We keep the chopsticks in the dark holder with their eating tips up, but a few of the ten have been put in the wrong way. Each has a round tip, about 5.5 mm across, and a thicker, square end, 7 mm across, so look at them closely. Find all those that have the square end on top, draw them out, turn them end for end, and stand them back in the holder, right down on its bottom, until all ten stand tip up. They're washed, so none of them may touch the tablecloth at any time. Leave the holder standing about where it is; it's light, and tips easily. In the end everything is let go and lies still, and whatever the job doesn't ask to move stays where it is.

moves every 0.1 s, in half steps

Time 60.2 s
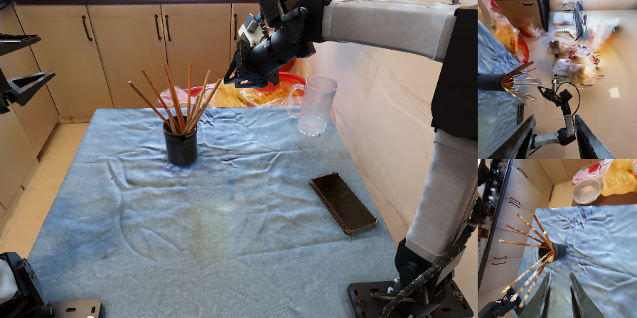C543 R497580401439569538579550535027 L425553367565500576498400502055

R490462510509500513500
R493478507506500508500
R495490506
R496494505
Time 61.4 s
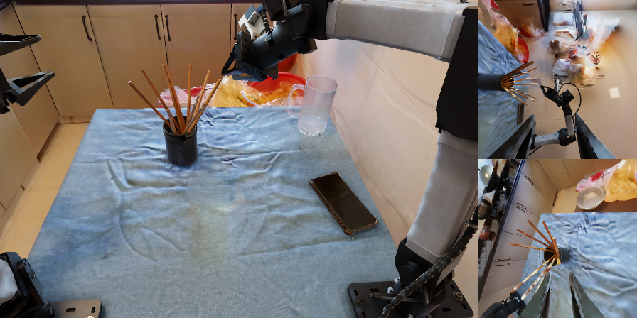C543 R495576402436565541577552537027 L425553367565500576498400502055

R484496516512514507500
R474524518511518505500
R466548518509522503500
R459558511506514501500
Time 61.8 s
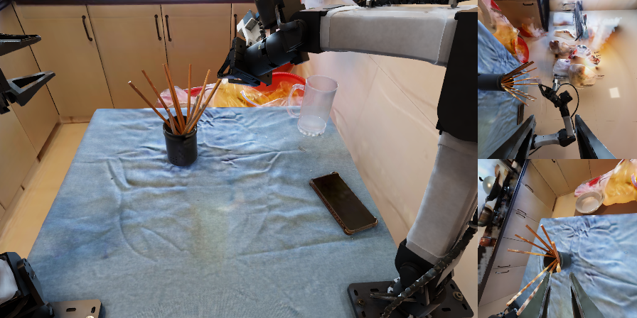C543 R493579403437562546578553534027 L425553367565500576498400502055

R461564510502510499500
R467560515501506497500
R471566515497504495500
R480562509495502493500
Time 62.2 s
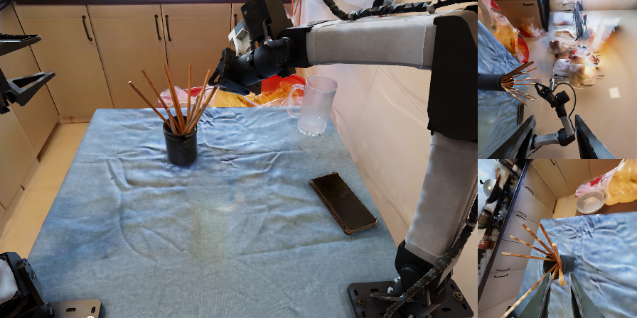C543 R488584404437561549578554533027 L425553367565500576498400502055

R486556505495502493500
R489544502497502492473
R492540503497502492473
R492538503497502492489
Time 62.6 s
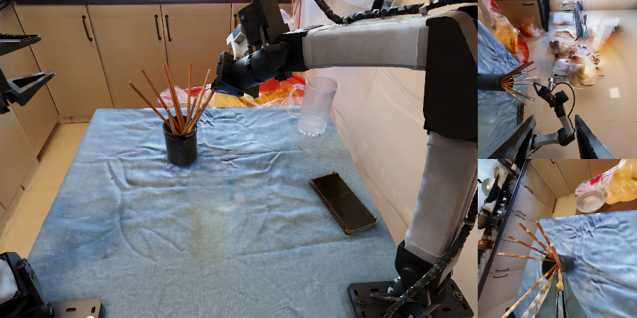C543 R487586404437561549578554532006 L425553367565500576498400502055

R492538503497502492495
R492538503497502492495
R494538502495502493495
R502510503498500494495
R513480505501498497495
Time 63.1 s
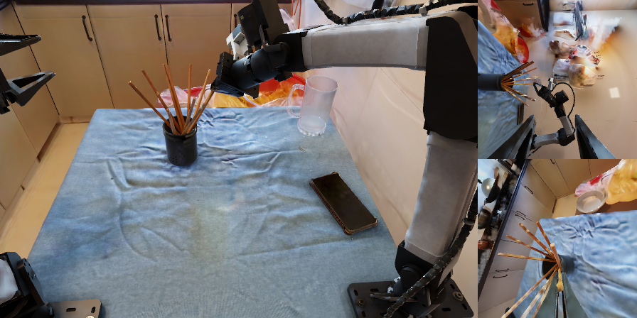C543 R487586404437561549578554532006 L425553367565500576498400502055

R515474504
R519464499502496496495
R522456497501494494495
R531444496501494494495
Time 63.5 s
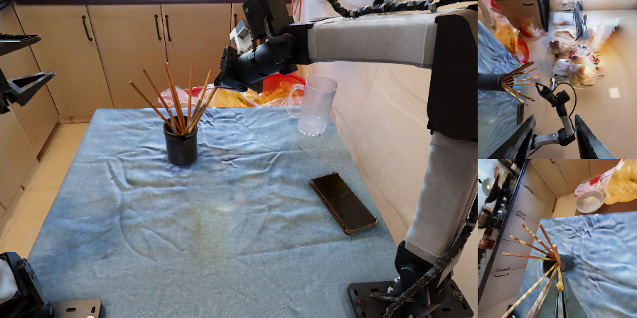C543 R489583404437561548578554532006 L425553367565500576498400502055

R537436497500494493495
R539438500498496494495
R536442502495496493495
R528450512494496495495
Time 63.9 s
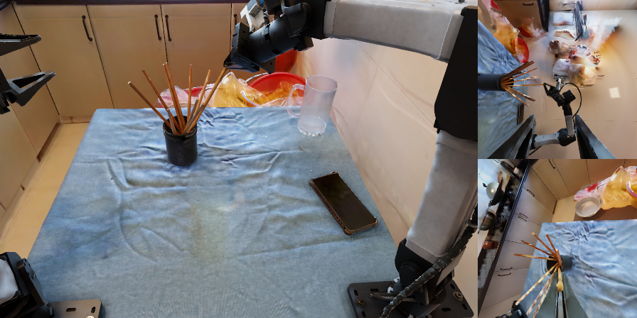C543 R495571406437561548578554532006 L425553367565500576498400502055

R518458519492496498495
R511452517493500507495
R507458510490502514495
R505462504486506519495
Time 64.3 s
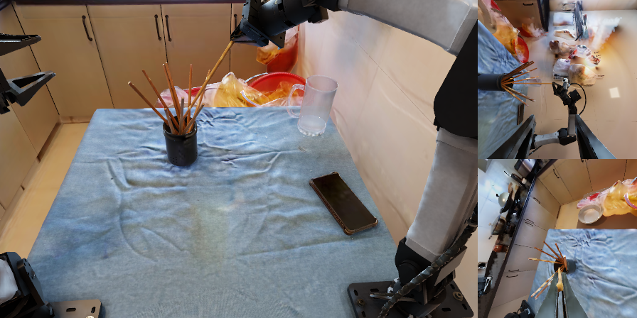C543 R498559409434556550574559532006 L425553367565500576498400502055

R503456501485510532495
R502446499488512542495
R503446493491514550495
R499446488491516554495
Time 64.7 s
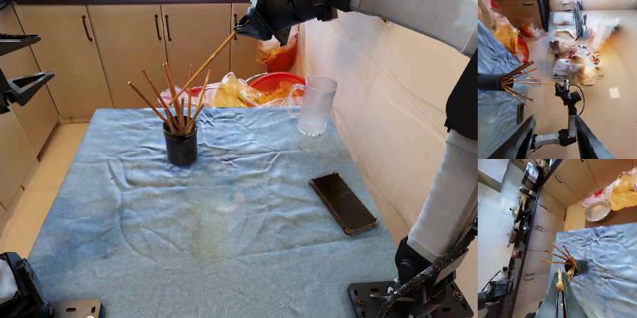C543 R499554408428547551564574522006 L425553367565500576498400502055

R494454485492516556495
R489458483493516558495
R487466477493518558495
R485468474493518558495
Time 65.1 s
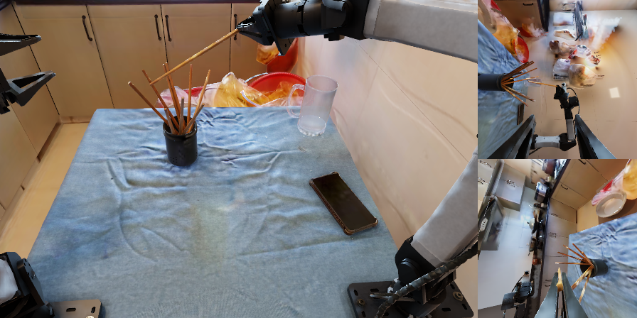C543 R500552404423532555545589511006 L425553367565500576498400502055

R480468468495520559495
R478466464497520560495
R477472460496522558495
R480476456496524558495
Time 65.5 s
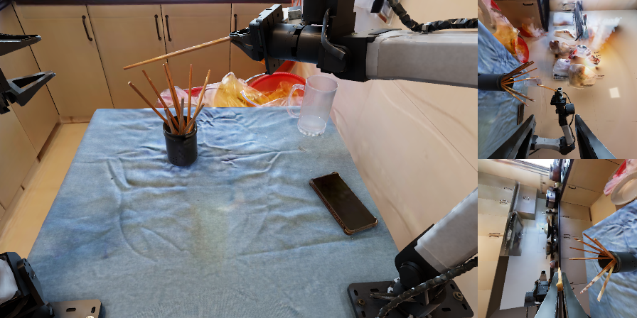C543 R496554395421516560522597503006 L425553367565500576498400502055

R480478456496522551495 L507496514501500502500
R482480456496518544495 L514494531504500502500
R487482470499514530495 L531494552504504502500
R493490478499510520495 L545486566505506504500
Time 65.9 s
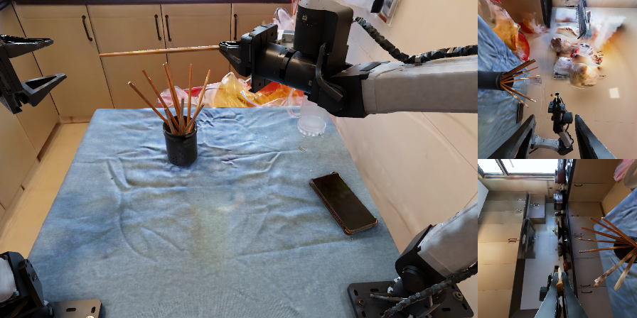C543 R492554387422505563505600498006 L428556371568502573496400506055

R495496489501508512495 L539474561509504506500
R498498497502506506495 L543468556512498507500
R498498501502506503495 L546470549513496505500
L539472539513496505500
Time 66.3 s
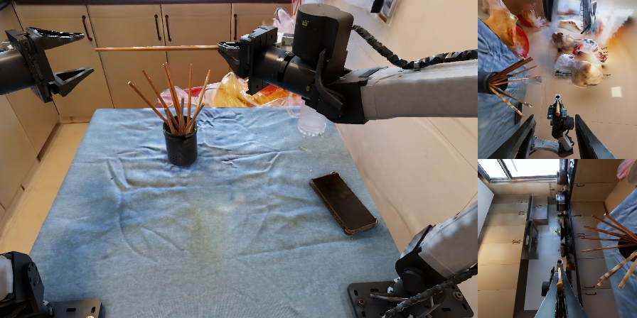C543 R492554386423502564502600498006 L437556378571503570497400507055

L534472532512494504500
L526470528512492504500
L527468525512494504500
L529470521511496502500
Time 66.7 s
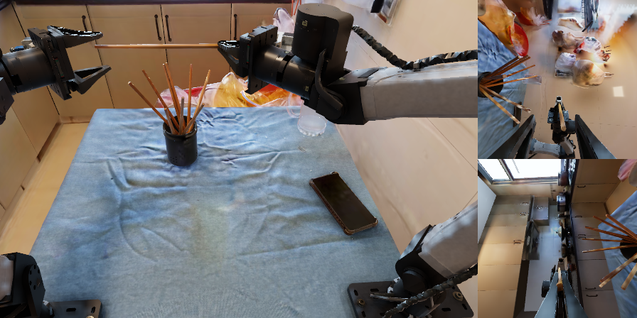C543 R492553386424501565501600499006 L443556381571504570498400507055

R501504502 L521470520511496502500
R501506502 L517470515511498502500
R498506501 L515470511511500502500
R498504501 L517470510511500502500
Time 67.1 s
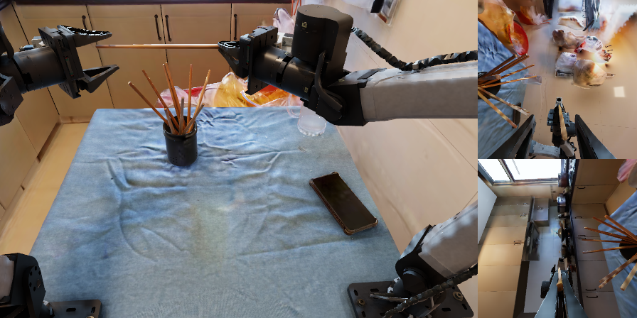C543 R492553386424501566501600499006 L446557383571504570498400508055

L520470508511502502500
L519470506511502502500
L512470507511502502500
R498504501 L506470505511500502500
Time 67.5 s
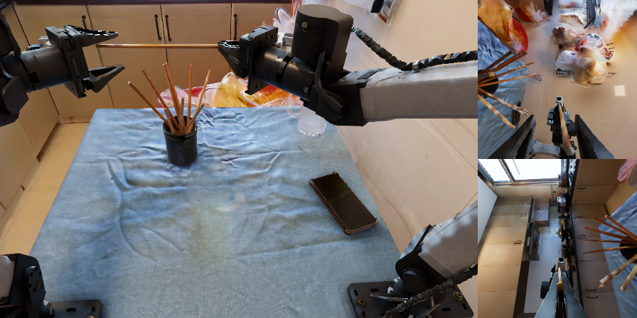C543 R492553386425501566501600499006 L448557383573504569498400508055

R498504501 L505470507511500502500
L505470507511500502500
L503470505511500502500
L503472505511500502500
L503472505511500502500
L503472505511500502500
L503472505511500502500
L503472505511500502500
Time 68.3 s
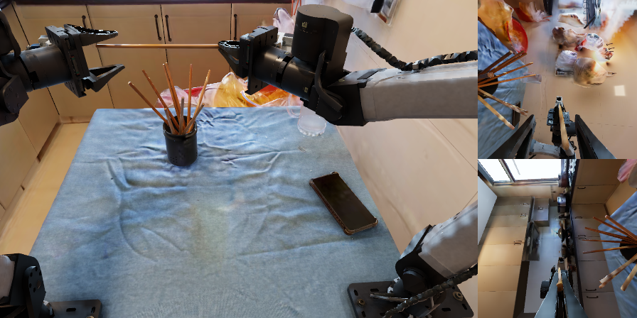C543 R492553386425501566501600499006 L448556383573504569498400507056

L503472505511500502500
L505476504510500500500
L504484502508498502500
L501492502
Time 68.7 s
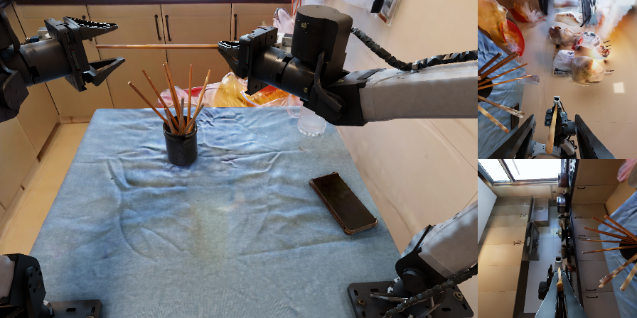C543 R492553386425501566501600499006 L449553383573502568499400503056

L498496501
L498496501
hold
hold
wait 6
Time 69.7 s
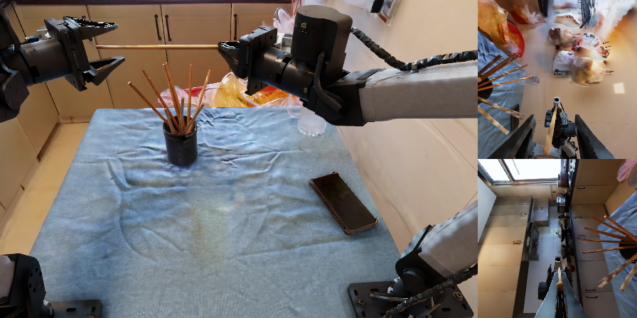C543 R492554386425501566501600499006 L449553384572502569499400503056

L501498497500500500460
L502498499500502500460
L499498498500500500463
L499498498500500500483
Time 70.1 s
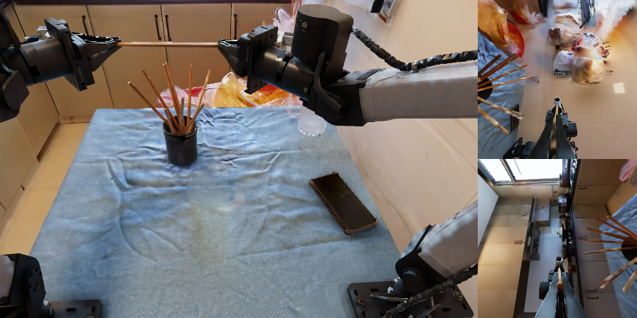C543 R492553386425500566500600500006 L449553384572501569499400503005

R500506500 L501498497500502500495
R499506498
R500506500
R500506500
R500506500
R500506500
R500506500
R500506500
R500506500
R500506500
R500506500
R500506500
R500504500
R500504500
R500504500
R500504500
R500504500
R500504500
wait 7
R500502500499500498525
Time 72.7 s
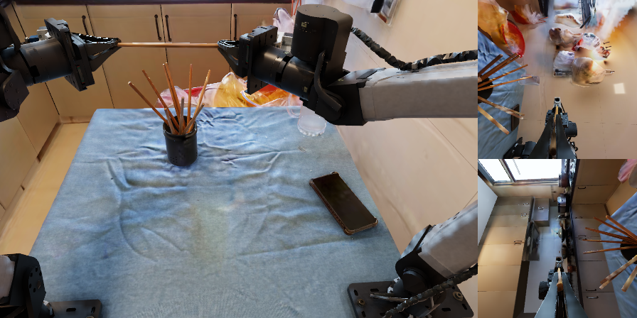C543 R492553386425501566501600499009 L449553384572502569500400503005

R500504500499500498525
R500500500500500500519
R500486500503500505500 L498504501
R500484500505500507500 L498504501
R500484500505500507500
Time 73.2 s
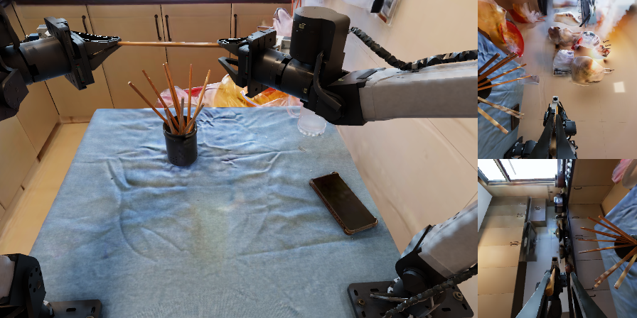C543 R492555386425505566504600497030 L449553384573501569500400502005

R512488492503498505527 L498504501
R523490484502494503527
R548488472503492505515 L499510506498496504496
R572478463506492508500 L500518507495496511496
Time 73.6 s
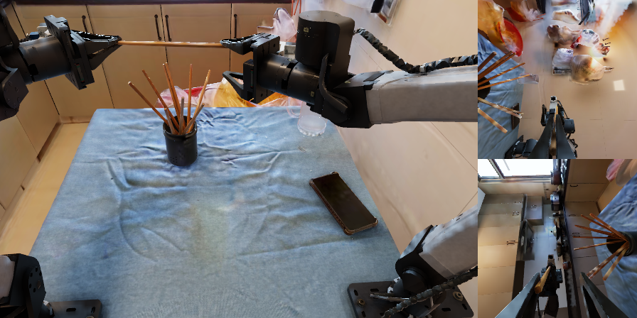C543 R496558384423509564506600494056 L449552383574501568500400501005

R570474467507494510500 L498520508493496512496
R569470470508496509500 L502520511495496521496
R569472470508494509500 L508524512496496527496
R565478475508496509500 L508526512496496529496
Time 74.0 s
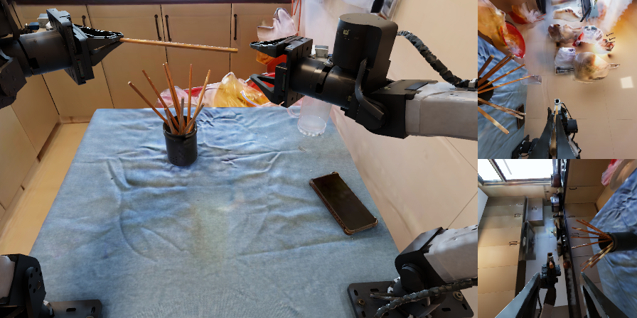C543 R508557381424508564505600493056 L451550384574505567509400498005

R559472479511500509500 L512528514497496538496
R546468486512502511500 L514526517497496548496
R530472491511500509500 L520522518498498554496
R517472493511500509500 L521526520496498558496
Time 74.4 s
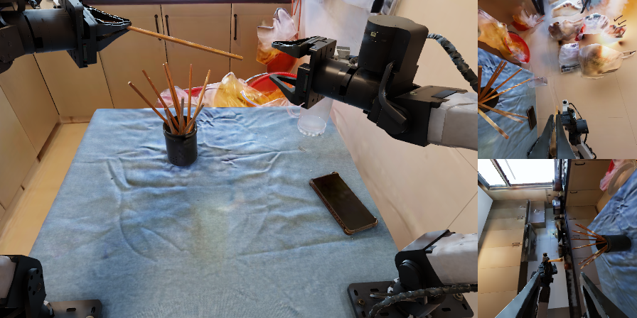C543 R516556380425507566504600494056 L455545385573514567528405490005

R504474492510498508500 L521538520493498561496
R502476492510498508500 L520542518492498563496
R503474493510498508500 L518544516492498563496
R503472493513498508500 L517542515494496565496
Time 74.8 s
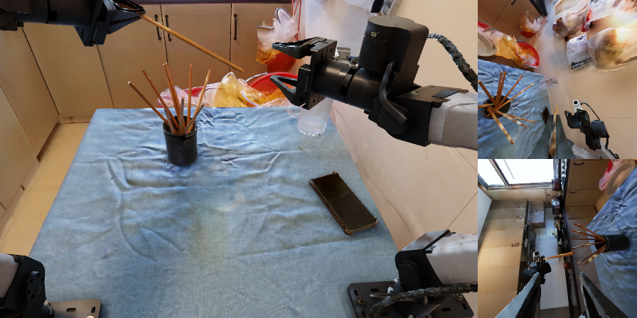C543 R516557379425508565505600493056 L461541387568529567552416484005

R503470493513498508500 L516542513492496566496
R503470493513498508500 L516542513492498566496
R504470495513500508500 L512546511490498567496
R504470495513500508500 L511550509491498569496
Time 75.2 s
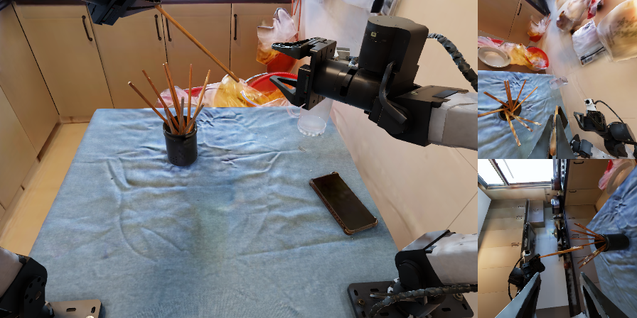C543 R516557379424508565505600493056 L466538389562541567569431479005

R504470495513500508500 L510554508490498570496
R504470495513500508500 L510554508490498570496
R504470495513500508500 L507556507491498572496
R504468495514500510500 L505558507491500572496
